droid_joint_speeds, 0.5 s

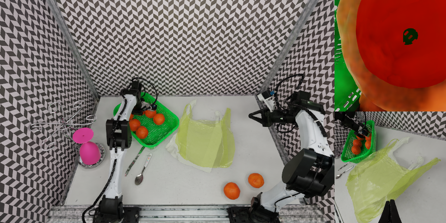R joints -23 95 90 -69 -54 -46, 366 -316 260, 47 67 -58, 60 -72 -35, 0. L joints -6 152 144 -61 0 90, 585 254 42, 33 -2 -94, -94 9 -34, 57. Camera -120 67 903, 63 1 -78, 0 -100 -1

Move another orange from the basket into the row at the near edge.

[0.00, 0.00, 0.00, 0.00, 0.00, 0.00, 1.00, -0.02, -0.33, 0.02, -0.34, -0.01, -0.02, 0.47]
